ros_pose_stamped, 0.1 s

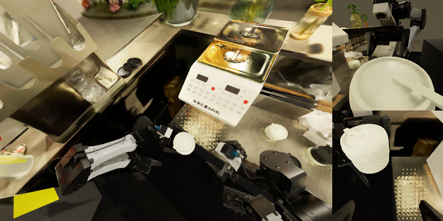R 150 -90 245, 29 78 -55, 94 -35 0, 94. L 153 41 237, -12 -99 2, -99 12 -4, 90. Camera 68 12 728, 39 27 -88, 31 -94 -15
right_pose: {position: {x: 0.1503, y: -0.0901, z: 0.2448}, orientation: {x: -0.721, y: -0.503, z: -0.392, w: 0.271}}
right_gripper: {position: 0.0942}
left_pose: {position: {x: 0.1531, y: 0.0412, z: 0.2375}, orientation: {x: 0.455, y: -0.533, z: 0.482, w: 0.525}}
left_gripper: {position: 0.0898}

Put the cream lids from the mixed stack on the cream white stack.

right_pose: {position: {x: 0.1727, y: -0.1546, z: 0.2111}, orientation: {x: -0.766, y: -0.432, z: -0.403, w: 0.252}}
right_gripper: {position: 0.0946}
left_pose: {position: {x: 0.1767, y: 0.0874, z: 0.2850}, orientation: {x: 0.538, y: -0.456, z: 0.534, w: 0.467}}
left_gripper: {position: 0.0856}
